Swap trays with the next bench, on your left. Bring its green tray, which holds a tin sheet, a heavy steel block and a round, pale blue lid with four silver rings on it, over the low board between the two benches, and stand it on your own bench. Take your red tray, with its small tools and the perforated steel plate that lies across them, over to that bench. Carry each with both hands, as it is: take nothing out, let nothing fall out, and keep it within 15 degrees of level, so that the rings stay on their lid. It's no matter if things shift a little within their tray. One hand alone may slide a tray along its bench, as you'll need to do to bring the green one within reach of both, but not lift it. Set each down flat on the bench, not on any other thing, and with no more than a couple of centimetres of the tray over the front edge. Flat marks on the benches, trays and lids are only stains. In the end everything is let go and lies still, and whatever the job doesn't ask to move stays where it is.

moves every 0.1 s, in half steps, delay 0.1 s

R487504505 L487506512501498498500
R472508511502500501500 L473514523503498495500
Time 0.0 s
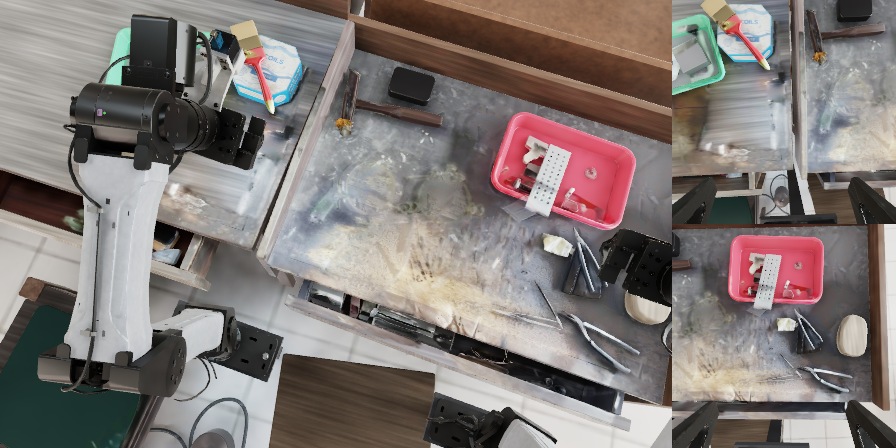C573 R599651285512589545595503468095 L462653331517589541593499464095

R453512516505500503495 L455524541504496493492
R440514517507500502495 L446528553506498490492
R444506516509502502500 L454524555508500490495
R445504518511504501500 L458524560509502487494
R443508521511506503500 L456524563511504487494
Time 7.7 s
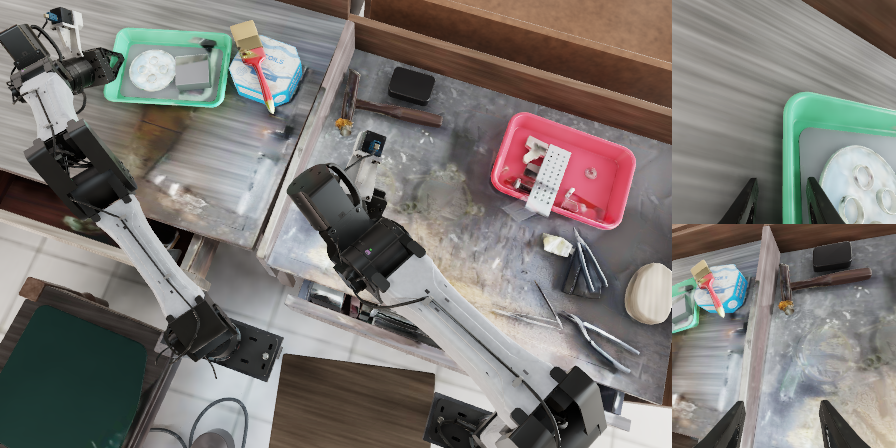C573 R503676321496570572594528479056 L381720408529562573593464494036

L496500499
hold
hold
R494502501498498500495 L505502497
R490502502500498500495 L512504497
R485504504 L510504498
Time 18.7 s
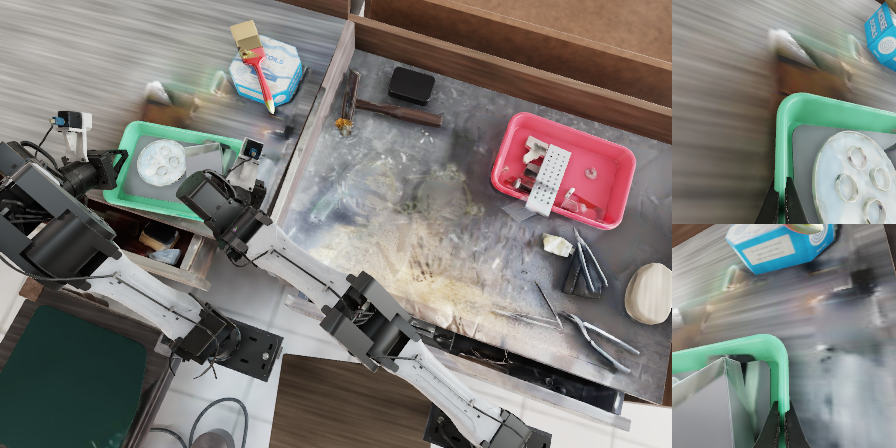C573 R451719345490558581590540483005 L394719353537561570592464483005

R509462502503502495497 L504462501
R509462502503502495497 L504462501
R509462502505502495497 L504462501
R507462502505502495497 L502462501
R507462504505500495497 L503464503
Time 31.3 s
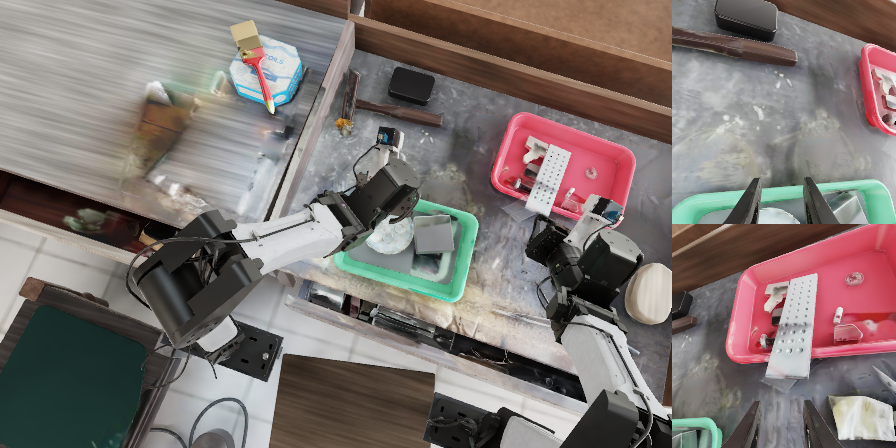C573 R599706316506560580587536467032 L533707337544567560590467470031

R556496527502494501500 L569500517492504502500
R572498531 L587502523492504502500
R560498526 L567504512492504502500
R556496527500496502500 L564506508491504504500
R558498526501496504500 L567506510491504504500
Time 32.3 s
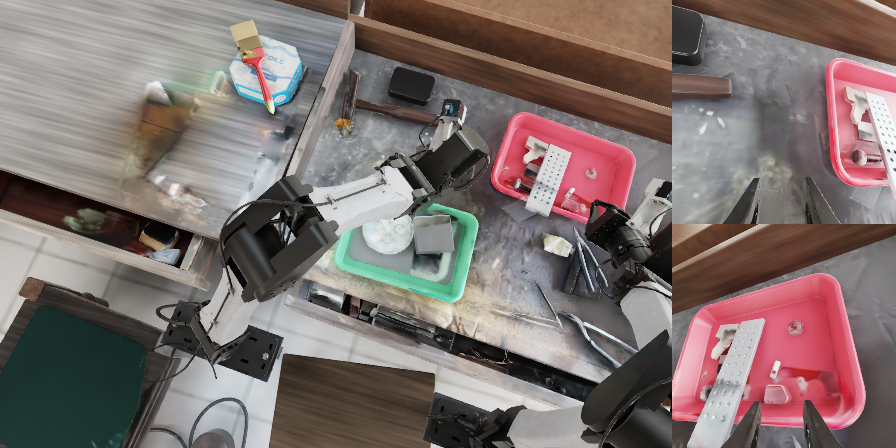C573 R624706324506560580587536466032 L560707349546570555589467467031

R559506522 L563512504491504504500
R550506516 L549514498489504507500
R539506515499496504500 L542514495489504507500
R539504517 L543510499491504506500
R536506513 L536514495491504506500
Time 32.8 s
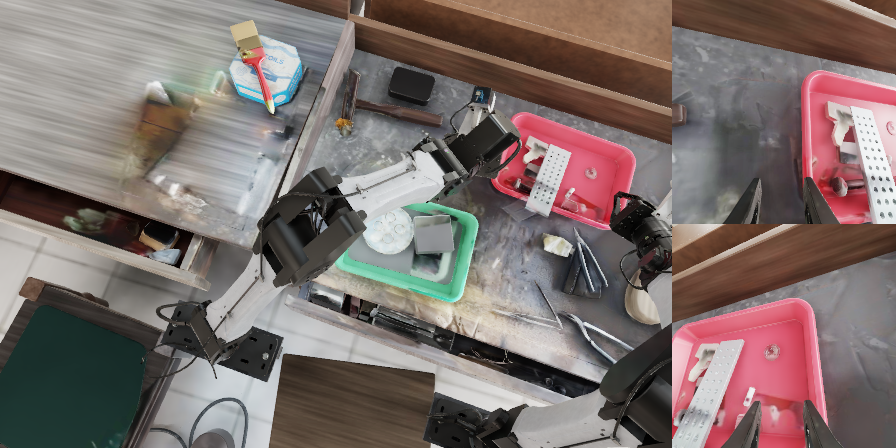C573 R635707327508560579587535465032 L571708353547571553588467466031

R528508511500498506500 L530514490491502506500
R523508509500498506500 L526514489493502506500
R521508509500498506500 L524512488493502506500
R521506509 L522510488493502506500
R521506509 L522510490493502504500
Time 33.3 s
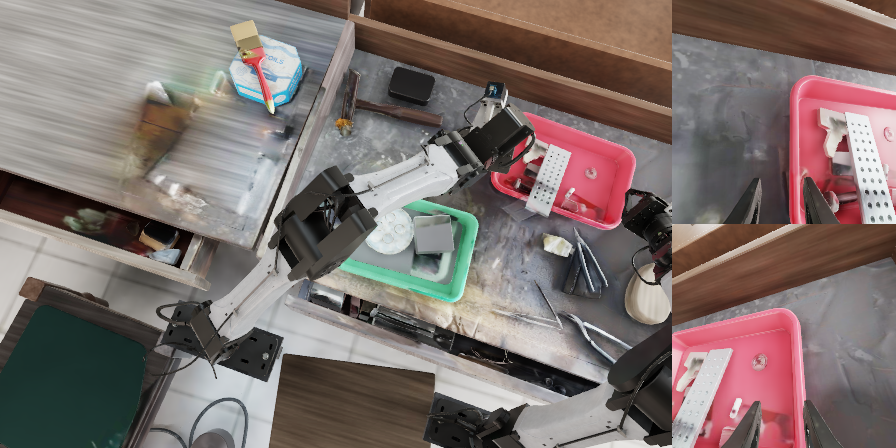C573 R640707328508561579587535464032 L576708355547572551588468465031

R521506509 L522510490495502503500
R517506508 L517512487495502503500
R510506508 L511512485495502503500
R505506505 L508508483495502503500
R503506505 L508506483
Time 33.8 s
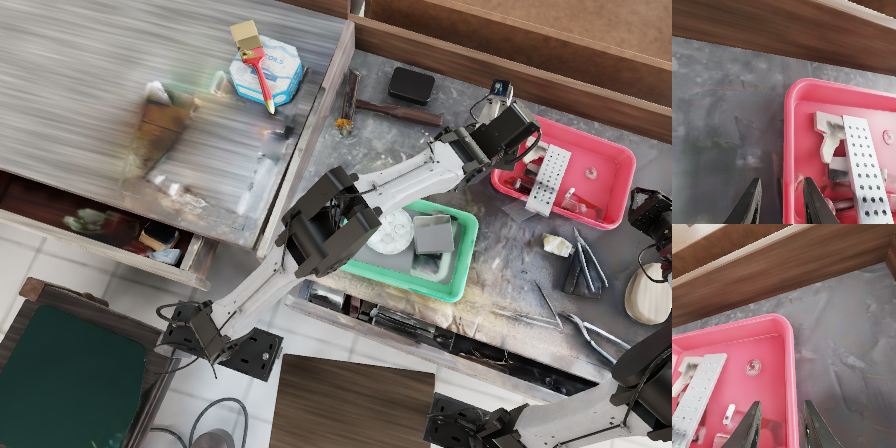C573 R642707328508561579586535464032 L578709356547573550588468465031

R505506505 L509506485
R505506505 L509504485
R505504503 L509504487
R502502501 L506506490
L501504496
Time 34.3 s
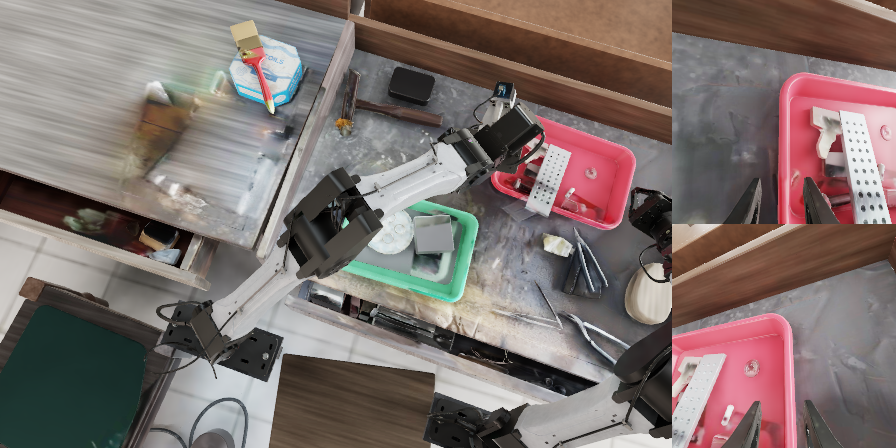C573 R643708329506561579586537465032 L579709354547574549588468464031

hold
hold
hold
hold
R504524507 L509518512
R506540515 L518534520
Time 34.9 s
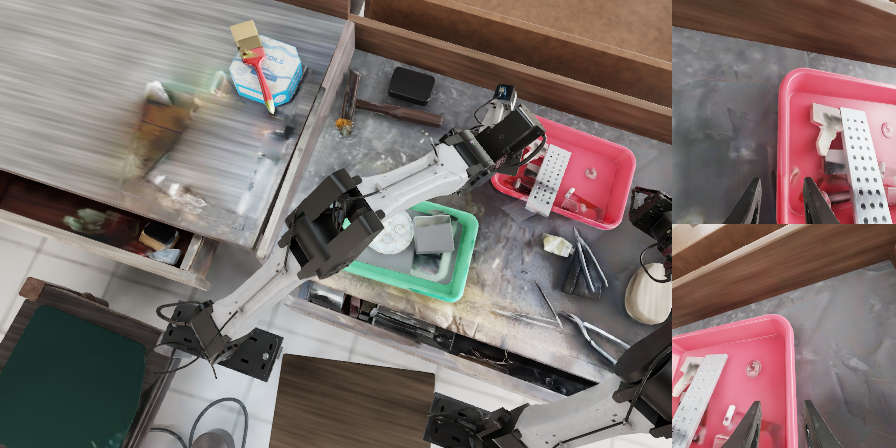C573 R643708329505561579586537466032 L579710353546574548588468465031

R507552519 L521544524
R506534515 L514534515
R505516519505500495500 L513524509
R505502521506502492500 L515510511
R502506524506502492500 L518508512
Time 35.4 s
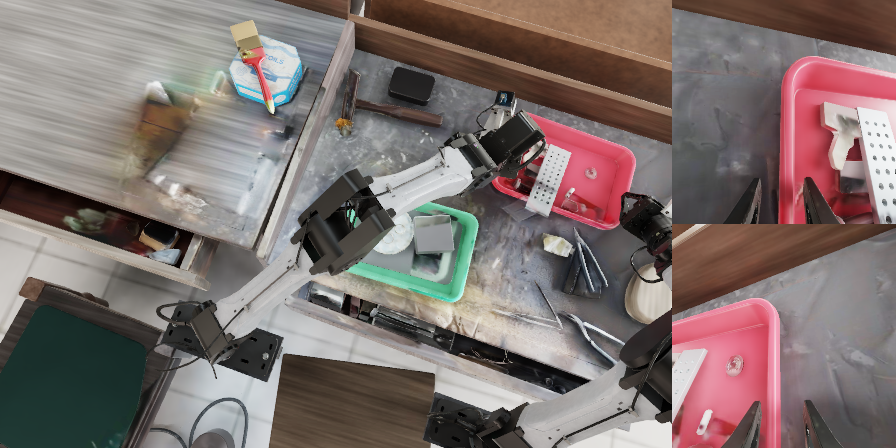C573 R643717330504563578585538465032 L582718355545576547589469465031

R500510523503502495500 L515512511
R497512521 L513514509
R499512519 L513512509
R501510518 L515508511
R499510519 L515506511503502495500
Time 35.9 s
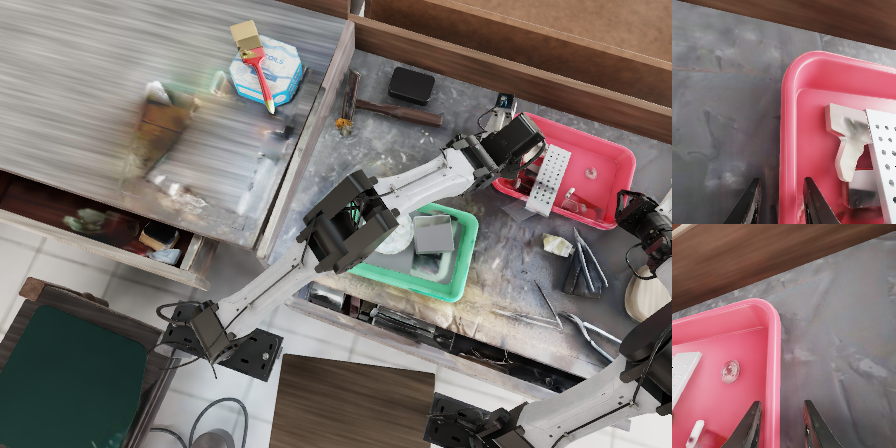C573 R643720332504562579586538466032 L583722356545576547589469465031

R501506518 L513502509503502495500
R502500514 L510498508
R503496512 L510494506
R502494510 L508490506505502497500
R502496510 L508492506
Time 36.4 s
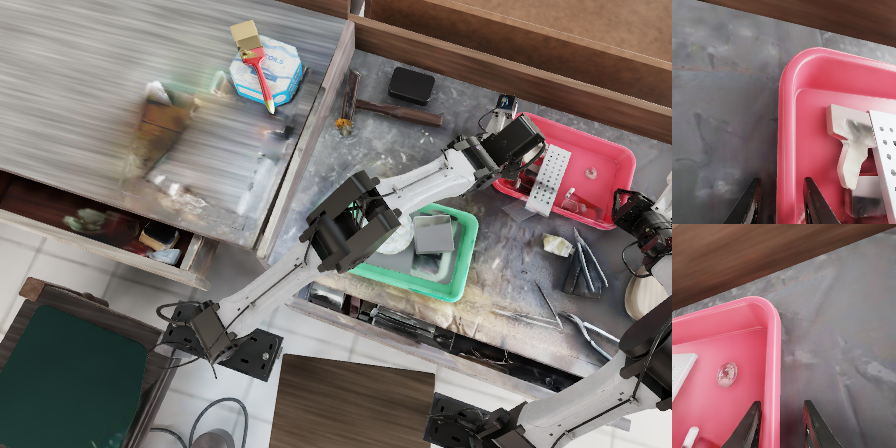C573 R643722333504562579586538466032 L584723356545576547588469465031

R502496510 L506492507
R502496508 L506494507
R501498506 L503496505
hold
hold
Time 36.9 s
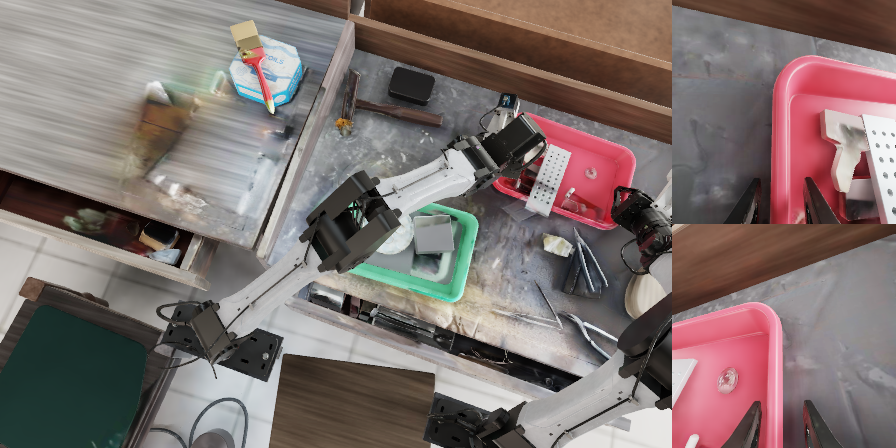C573 R643721335506561579586537465032 L585722357547574548588468464031

hold
hold
hold
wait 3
R494502501500500500468 L496500501500498500468
R490504502500500500468 L494500501500496500468
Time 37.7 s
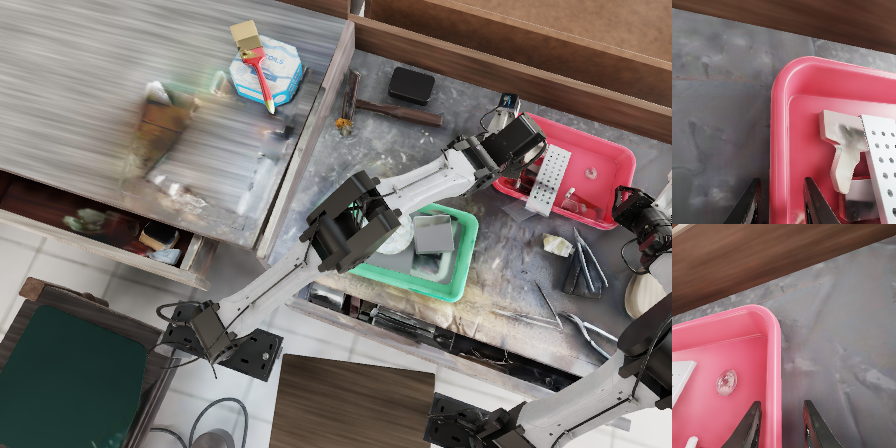C573 R643721335505560580586537466013 L585722357547574548587468463013

R492504500500500500488 L494500501500496500487
R499510494498502500495 L490502501501498504494
R497488495498502499495 L492482500501498504494
R499468494498502499495 L492462500501500506494
R499470494 L492464500
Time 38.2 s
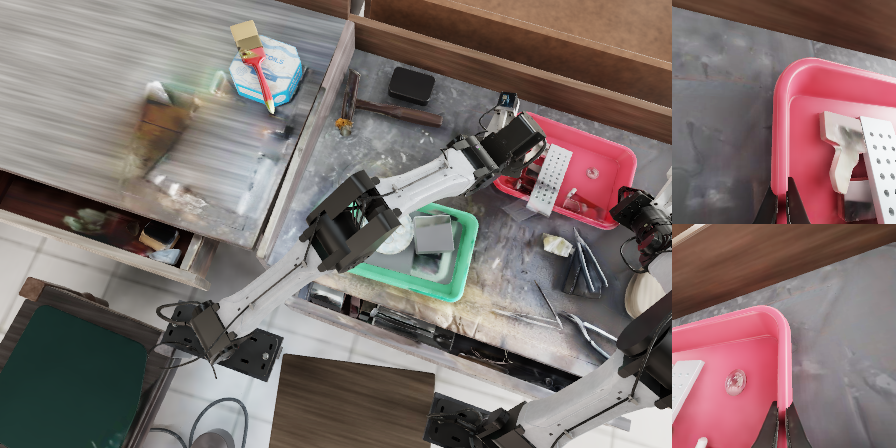C573 R642720336505560580586538466006 L586722357548574547587466465006

R499470494 L492468500
R501470496 L494474500
R501470496 L494476501
R501470496 L496476501
R501472498 L494474501
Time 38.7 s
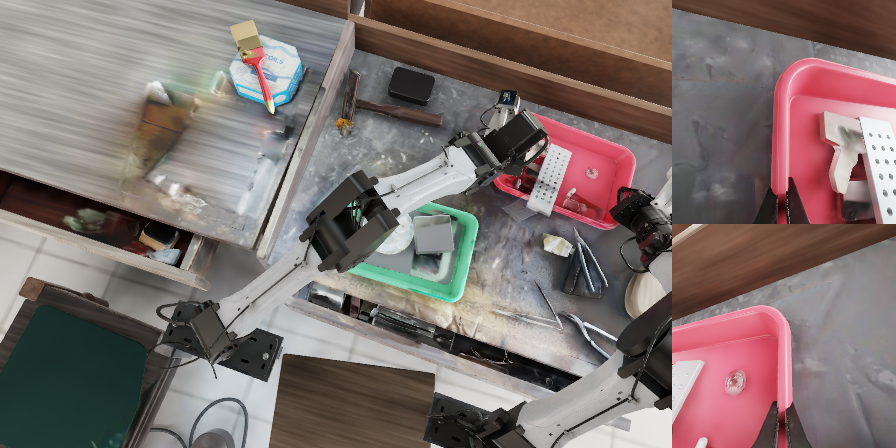C573 R642720335504561579585539465006 L585721357547575546588466466006

R502474500 L495476503507500502495
R503474503503500495495 L496476507507498502495
R502476508505498495495 L494476508509498502495
R502476508507498494495 L492478510509498502495
R502480510507498494495 L492480510509496502495
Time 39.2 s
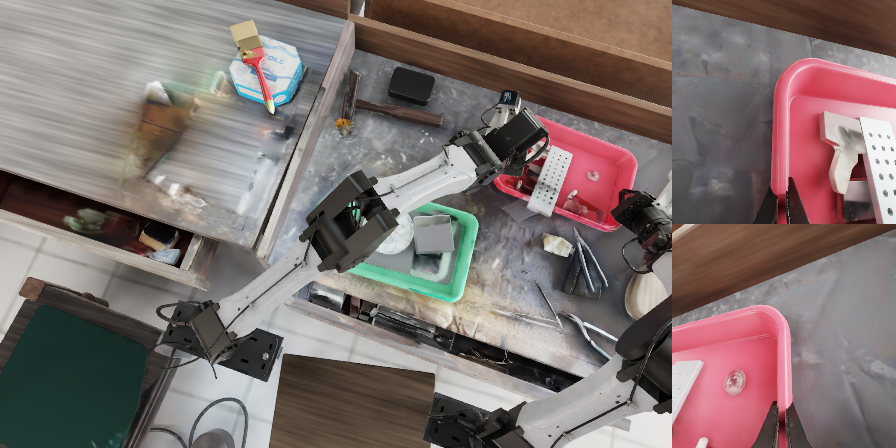C573 R642719334505563578585538463006 L586720356548576545587466465006

R502486508505498495495 L492486510507496502495
R502494508505498495495 L492494508507498502495
R501500506 L491498506505498503495
R503502503 L493500506
R504504501 L497504503
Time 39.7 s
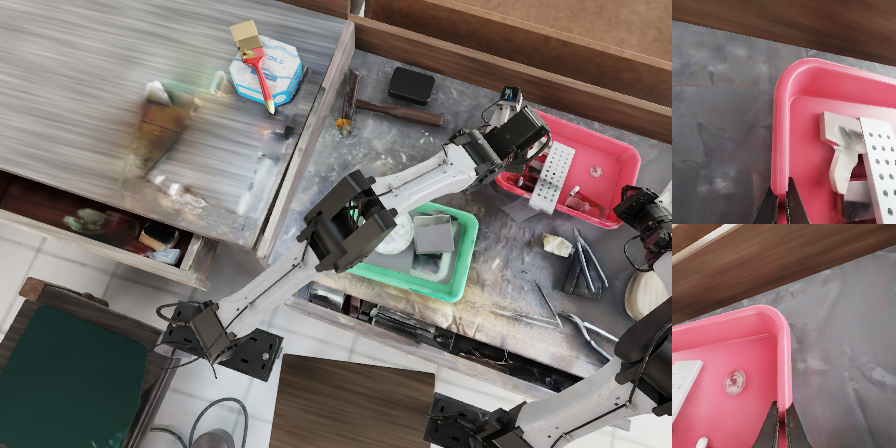C573 R641716335505561579585538464006 L585717357548574547587466465006

R504504499 L496506501
R504506499 L496508501
R502506500 L496508501
R504506499 L496508499
R502506500 L498508499
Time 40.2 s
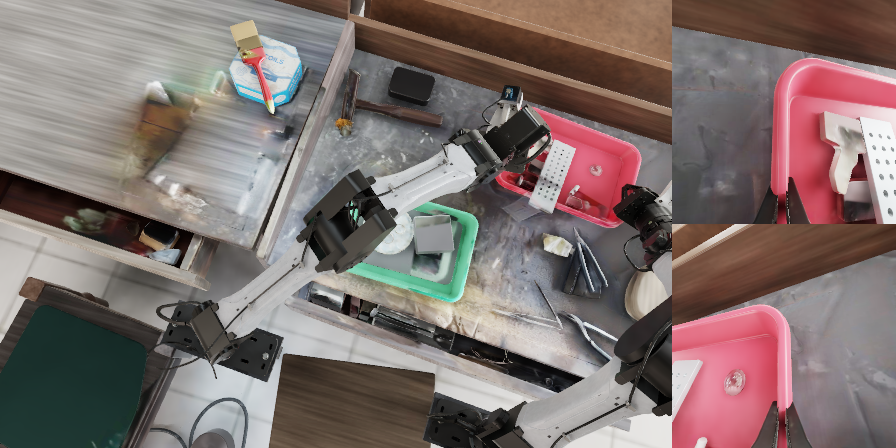C573 R641716335506560580586538465006 L585717357548574548587467464006

R504506499 L496508499
R501506498 L496508499
R500490498 L494490500
R498472499 L491474498
R481446499 L475448498
R465420499 L460422496
R444406500500498498495 L439412497500498502495
R430410501 L426418501
R424430501 L419436500
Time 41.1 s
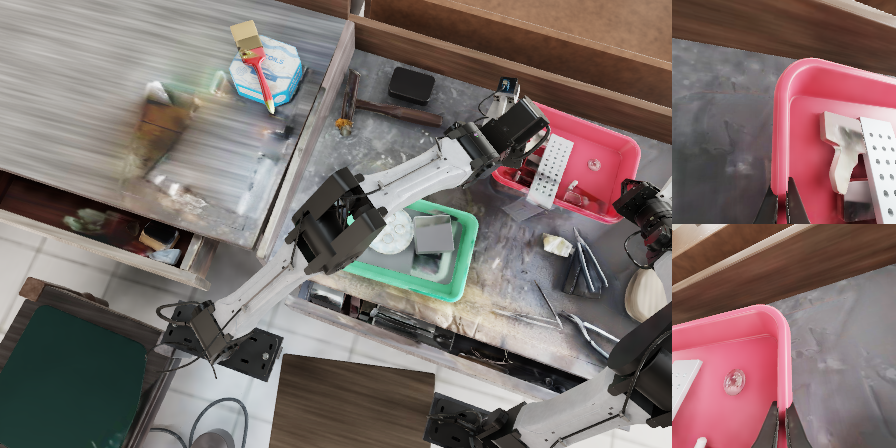C573 R636707335504560580586539467006 L579707357546574549588468466006

R418456496 L417464499
R420470494495502497495 L417480497496502499495
R419474492495502495495 L418484496
R447474495497504495495 L447484501499504494494
R450472496499504494495 L450482505500504494494
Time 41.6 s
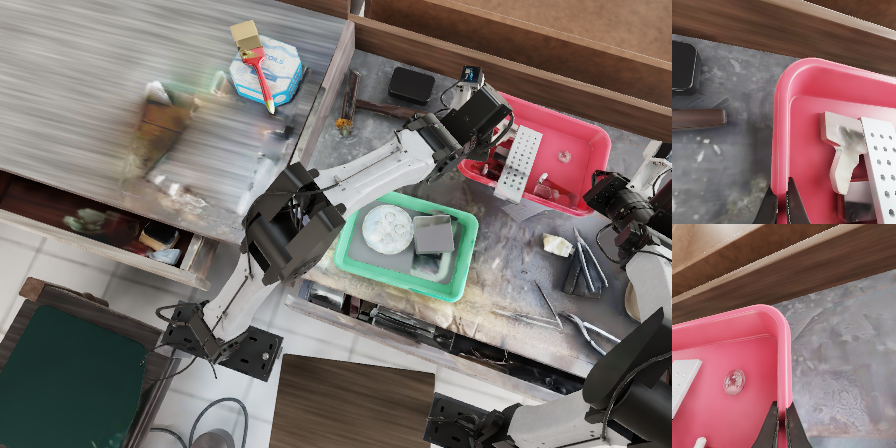C573 R617700336501561579586540469006 L560700356542576550590470469006

R445474496500504494495 L445484504500506494494
R428480494499504496495 L428488502499506494495
R445482496499504496495 L445488504499506494494
R446480499501504496495 L448486505500506494494
R444482498500504494495 L444488506500506492494
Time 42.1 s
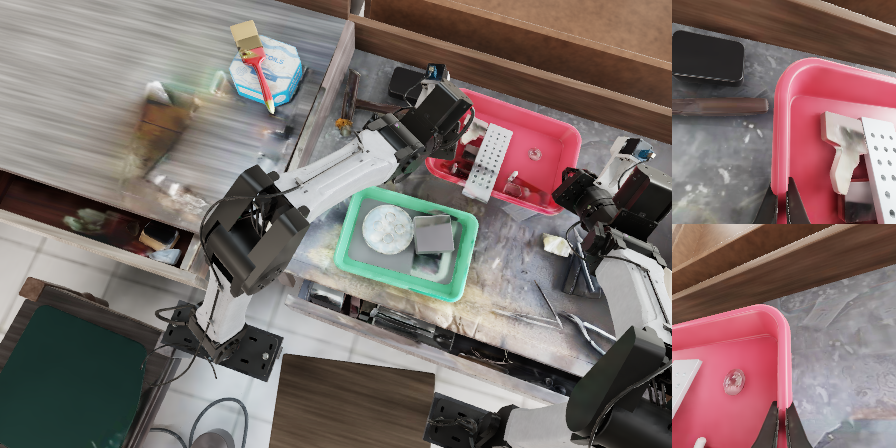C573 R603698336500561580587539470006 L545697355542575551591470470006

R429486496499504494495 L428494502498504492494
R446486497499504496495 L447492503499506494494
R450486496501506496495 L450490505500506494494
R445488496500506494495 L445492504500506492494
R428492494499504494495 L428498500500506492494
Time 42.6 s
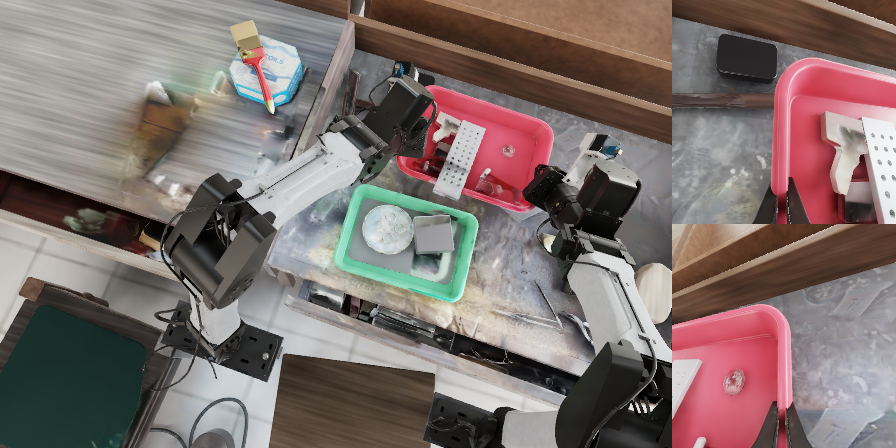C573 R590697337499561580587539471006 L532696355541575551591470471006

R447492495499504494495 L447496501500506492494
R451490496500506494495 L452492504500506492494
R449490495500506494495 L450494505500506492494
R433494495499506494495 L432496501500506492494
R449494495499506496495 L449494501500506492494
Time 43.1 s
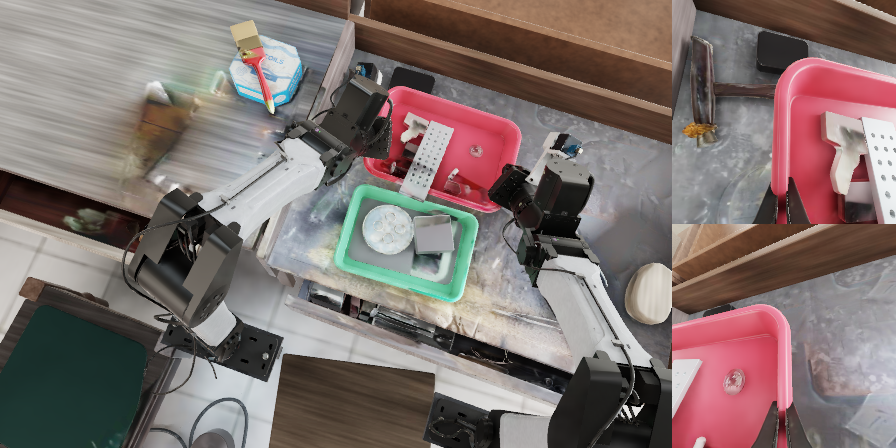C573 R573697337498561579588539473007 L515697354540576552591470473006

R451492494500506494495 L451494502500506492494
R449494493499506494495 L449494503500506492494
R432496493499506494495 L432498499500506492494
R449496495499506494495 L451496500500506492494
R449496495499506494495 L451496500500506492494
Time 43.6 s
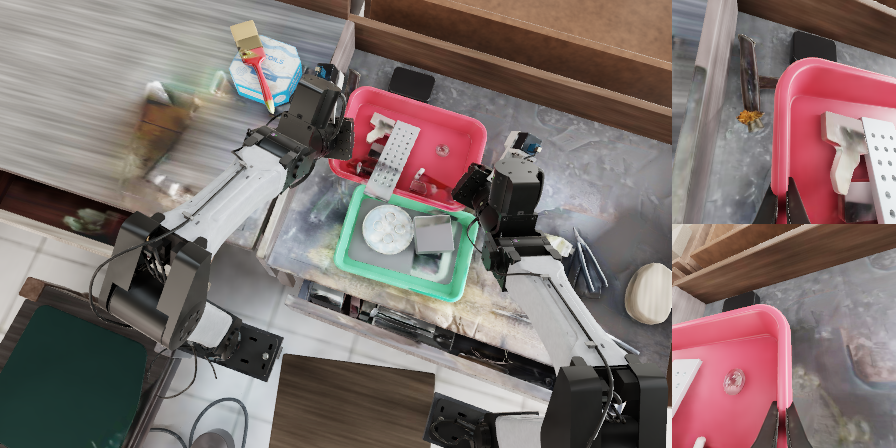C573 R560696337497560580588539474007 L502696354540575552592470473006

R446496497499506494495 L447496503498506490494
R429498498497504495495 L430498501498504490494
R449498501497504495495 L447496501498504490494
R447500503497504495495 L445498502498502490494
R441504503495504495495 L439502503498502490494
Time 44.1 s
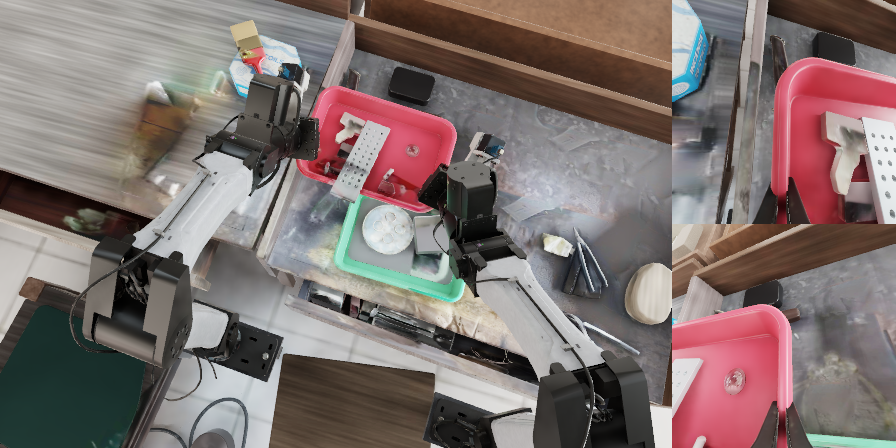C573 R546695336497559581588539475007 L488695354540575553591470473006

R424506503495504495495 L424504501498502490494
R445506504495504495495 L442502500498502490494
R445504504495504495495 L445500502498502490494
R443502502495504495495 L443498502499502490494
R427502504497504495495 L426498502499502490494
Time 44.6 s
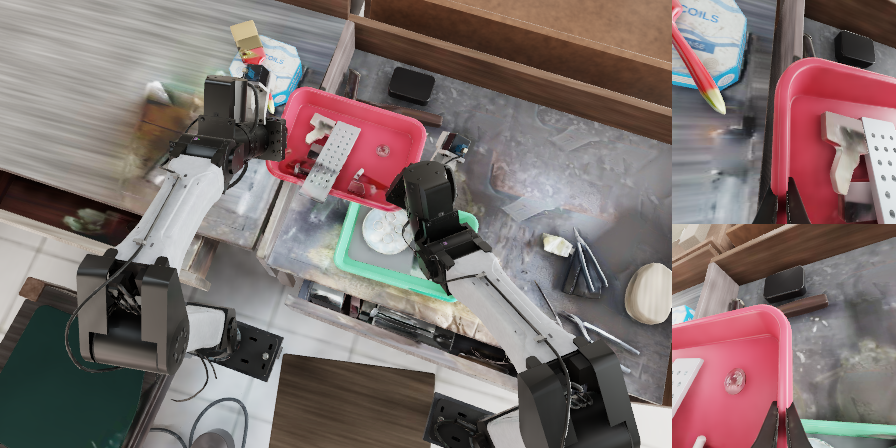C573 R531695336496559580589539476007 L473696353539575552592470474007

R445504504497504495495 L445498502499502490494
R447504503497506495495 L447496503501504489494
R443502502496506493495 L443494504501504489494
R429500504498506492495 L427492506503504489494
R448500505498508492495 L449490509503506489494
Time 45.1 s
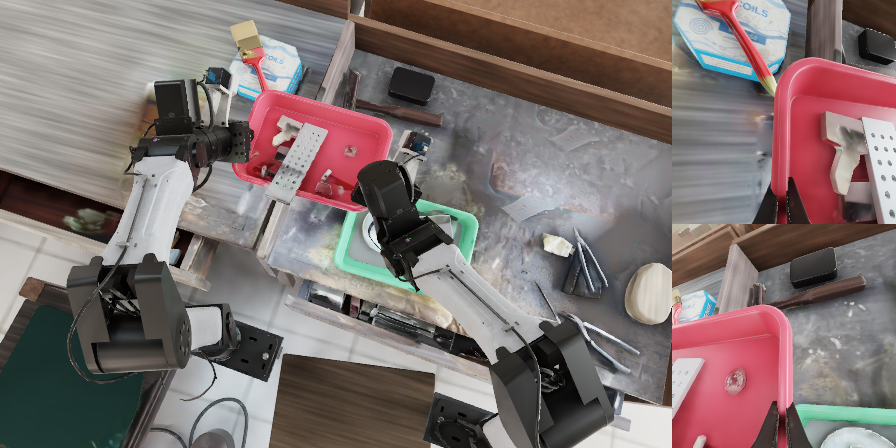C573 R515696336493560579589539479007 L456697351538576552593469478007

R452498506499510494495 L454488514505508488494
R448496507500510492495 L451486517505508488494
R432496507500510492495 L434484517507506488494
R450496507500510494495 L453484516507508488494
R452498504500510492495 L455486516507508488494
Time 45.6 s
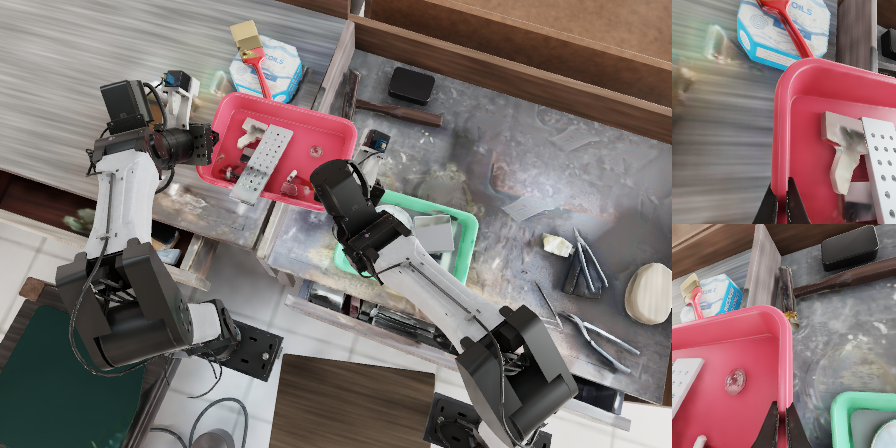C573 R502696337491561579590539480007 L443697350536577552593470480007

R450498505500512492495 L449486517507508488494
R432498507502510491495 L435486519509508487494
R450500507502510493495 L453484518509508487494
R453504504502512491495 L456488515511508487494
R450504505502512491495 L451490517511508485494
